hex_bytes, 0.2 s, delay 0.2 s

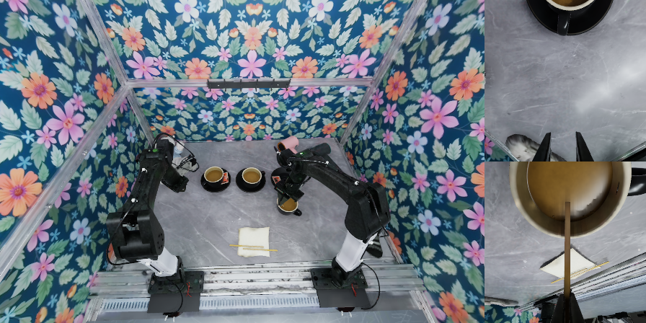R 166 741 388, -27 93 -24, 68 1 -73, 5. L -251 703 437, 12 98 16, 81 0 -59, 21. Camera 876, 0 77 64, 100 0 0

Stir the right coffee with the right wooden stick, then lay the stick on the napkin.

8257A27E97F77E880AFFF800800800800800800C5B
